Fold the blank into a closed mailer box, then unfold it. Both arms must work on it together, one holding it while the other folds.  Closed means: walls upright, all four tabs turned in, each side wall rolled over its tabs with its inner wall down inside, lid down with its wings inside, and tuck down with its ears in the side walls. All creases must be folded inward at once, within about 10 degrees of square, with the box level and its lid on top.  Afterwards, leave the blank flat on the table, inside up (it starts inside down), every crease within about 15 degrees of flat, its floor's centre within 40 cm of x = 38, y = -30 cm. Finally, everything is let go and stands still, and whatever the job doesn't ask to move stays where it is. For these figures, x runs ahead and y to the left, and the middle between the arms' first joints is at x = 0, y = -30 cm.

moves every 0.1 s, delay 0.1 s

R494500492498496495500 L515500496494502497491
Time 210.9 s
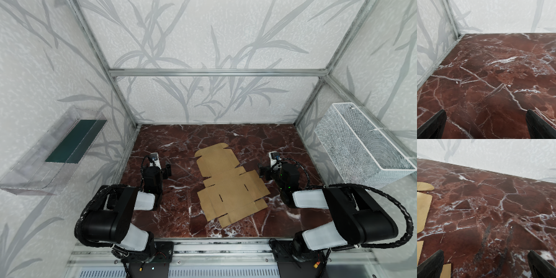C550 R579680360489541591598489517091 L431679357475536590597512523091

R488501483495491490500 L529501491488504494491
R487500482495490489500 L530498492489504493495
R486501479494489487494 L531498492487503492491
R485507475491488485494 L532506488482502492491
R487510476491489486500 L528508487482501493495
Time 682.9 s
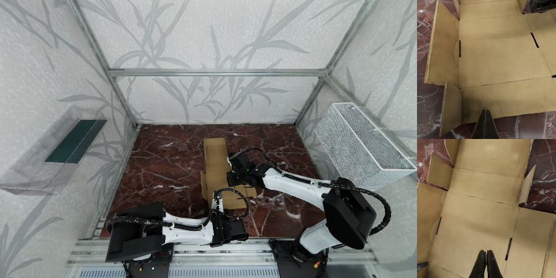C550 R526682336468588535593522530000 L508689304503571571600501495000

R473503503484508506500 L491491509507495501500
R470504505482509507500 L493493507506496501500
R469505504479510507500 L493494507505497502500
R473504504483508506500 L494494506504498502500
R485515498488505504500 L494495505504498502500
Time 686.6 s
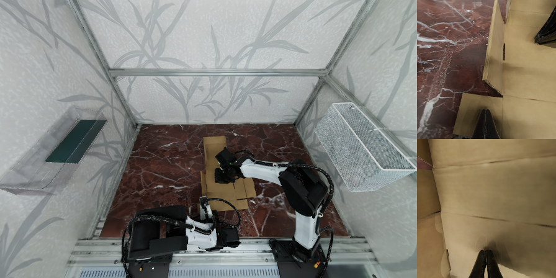C550 R512697341464592514593535507000 L494697306484557580598499521000

R521535482492502489500 L496498498501501495508
R521535482492501489500 L498494497503503493507
R522535482492501489500 L500490497503504491500
R521535482492501489500 L504489499503504492500
R521535482492502489500 L510489501503503489506
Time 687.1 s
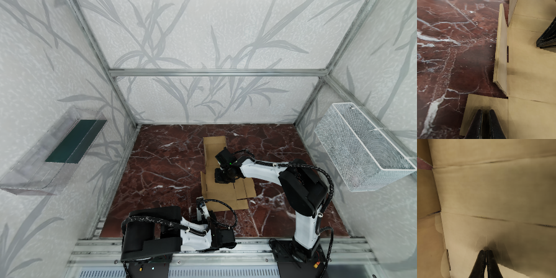C550 R512697341464592514593535507000 L493696306488556582598491520009

R521535482492502489500 L511490502504502488506
R522535482492501489500 L511491503503502488500
R522535482492501489500 L511490503503501487505
R521535482492501489500 L512489503503501485505
R521535482492502489500 L512489503503501485500
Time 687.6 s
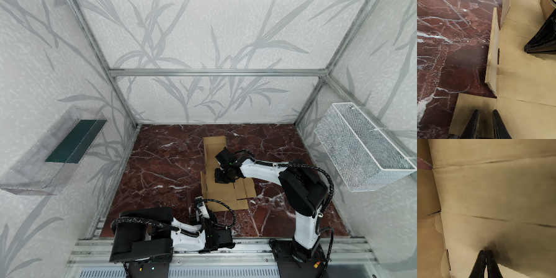C550 R512697341464592514593535507000 L496694306497556583595477519017

R522535482492502489500 L509491503503501489500
R522535482492502489500 L507493502502501494500
R522535482492501489500 L505494502502501497500
R521535482492501489500 L503494501
R521535482492501489500 L502495501
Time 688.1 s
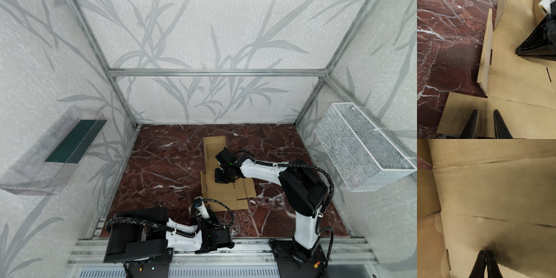C550 R512697341464592514593535507000 L498693306503555584593467518018

R521535482492502489500 L501495501
R521535482492502489500 L501495502
R521535482492501489500 L501495501
R521535482492501489500 L501495501
R521535482492501489500 L500495501
R521535482492501489500 L500495501
R522535482492502489500 L501495501
R522535482492502489500 L500495501
R521535482492502489500 L500495501
R521535482492501489500 L501495501
R522535482492501489500 L500495501
R522535482492501489500 L500495501
R521535482492501489500 L500495501
R521535482492501489500 L500495501
R521535482492501489500 L501495501
R522535482492501489500 L500495501
R522535482492501489500 L500496501
R521535482492501489500 L500497501
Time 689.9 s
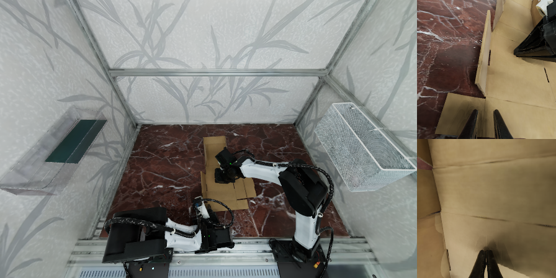C550 R512697341464592514593535507000 L498692306504554584593467518018

R521535482492501489500 L500498501
R521535482492502489500 L500498501
R523538479490501488500 L500499503
R525541477489501488500 L501499506
R526543474488501487500 L501500509
R527545471487501486500 L502500510
R528547469486500485500 L502501509
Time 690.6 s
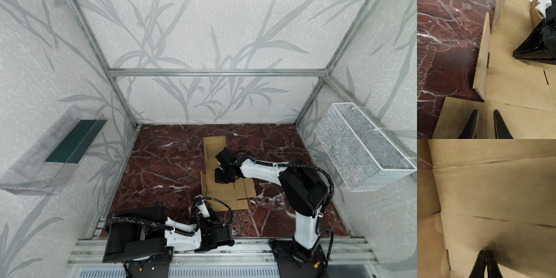C550 R512697341464592514593535507000 L498692308504554584593466517018

R530549467485500485500 L502502508
R530550466485500484500 L502503506
R531552464484500484500 L502504506
R533554462483500483500 L502505506
R533554462483500483500 L501506504
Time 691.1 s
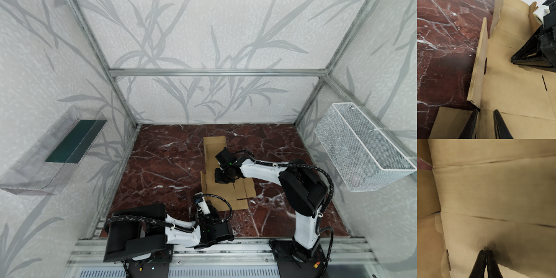C550 R512697341464592514593535507000 L499691311504552585592466517018

R533554462483500483500 L501507502
R533554462483500483500 L501507500
R533554462483500483500 L501507499
R533554462483500483500 L500507499
R533554462483500483500 L500507499
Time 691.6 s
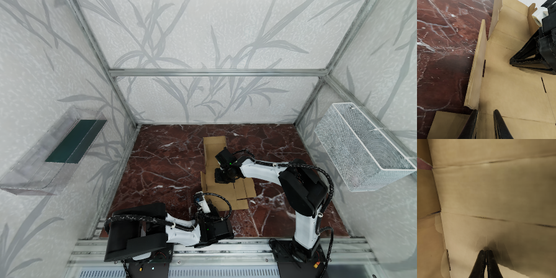C550 R512697341464592514593535507000 L499691312504552585592465517018

R533554462483500483500 L500507499
R533554462483500483500 L500507499
R533554462483500483500 L500507499
R533554462483500483500 L500506499
R533554462483500483500 L500503500
R533554462483500483500
R533554462483500483500
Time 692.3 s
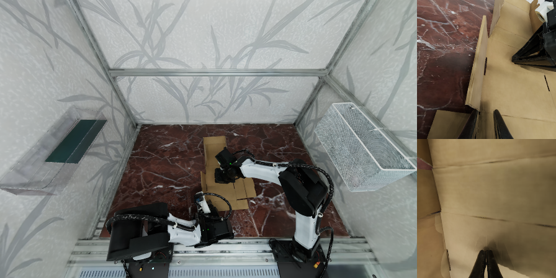C550 R512697341464592514593535507000 L499693312504553585593467517018

R500500500500500500500
hold
R501501499
R502502498
R506507494498500497500
R510513491496500495500
R513518488495500493500
R517523485493501491500
R517523486493501491500
R519526484493501490500
R522529482492501489500
R523532480491501488500
R524533480491501487500
R524533480491501487500 L500498502502500500500
R524532480491501488500 L500497504
R524532480491501488500 L500496506504500500500
R524532480491501487500 L500495507504500500500
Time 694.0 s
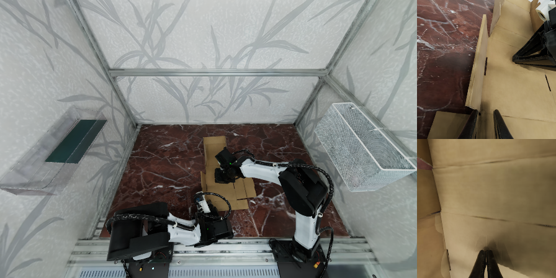C550 R512697341464592514593535507000 L499693312504553584593467517019

R524532480491501488500 L501494507505500500500
R524532480491501488500 L501493508506499500500
R524532480491501488500 L501493508505499500500
R524532480491501488500 L500493508505498500500
R524533479491501487500 L499494507505498500500
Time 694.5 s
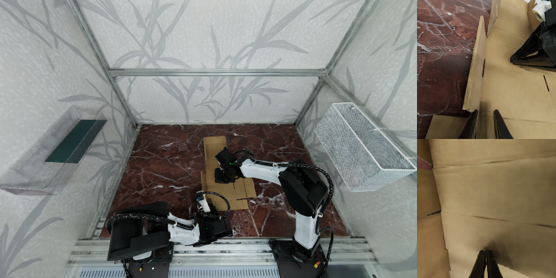C550 R512697341464592514593535507000 L499693313505552585593467514019

R524532479491501488500 L499494506505497499500
R524532479490501488500 L499494506504497499500
R524532479490501488500 L499494506504497499500
R524532479490501488500 L499494506504497499500
R524532479490501488500 L499494506504497499500
R524532479490501488500 L499494506504497499500
R523532479490501488500 L499494506504497499500
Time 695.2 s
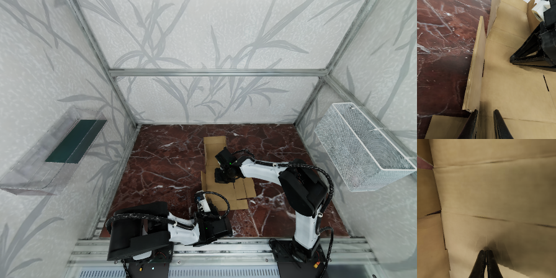C550 R512697341464592514593535507000 L499693313506552585593467514019

R523532478490501488500 L499494506504497499500
R523533478490501488500 L499495505504498500500
R524533478490501488500 L500496503503499500500
R524532478490501488500 L501497502
R524532478490501488500
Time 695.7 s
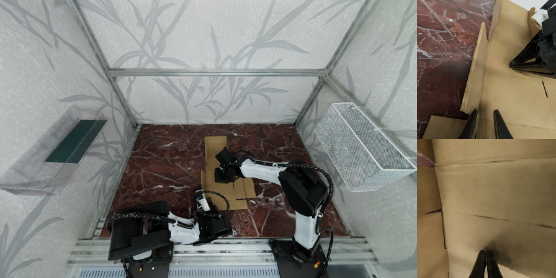C550 R512697341464592515593535507000 L499691315504549587593466515019

R524533478490501488500 L502501498
R524533478490501488500 L502502497
R524532478490501487500 L502502497
R524532478490501488500 L502503497
R524532478490501488500 L502503497
R524532478490501488500 L502503497
R524532478490501488500 L502503497
R524532478490501488500 L502503497
R524532478490501488500 L502503497
R524532478490501488500 L502503497
R524533478490501487500 L502502497
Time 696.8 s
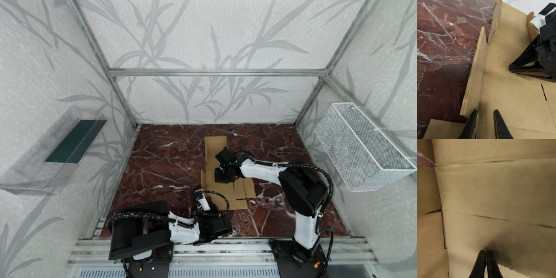C550 R512697341464592515593535507000 L499691316503548588593466515019

R524533478490501488500 L501502498
R524532478490501488500 L501501498
R525534476490501488500 L502502492498501500500
R526536475490501488500 L503502487497501500500
R526538474490501487500 L504502482496500499500
R527539473490501487500 L505501481495499498500
R527539473489501487500 L502501486496499498500
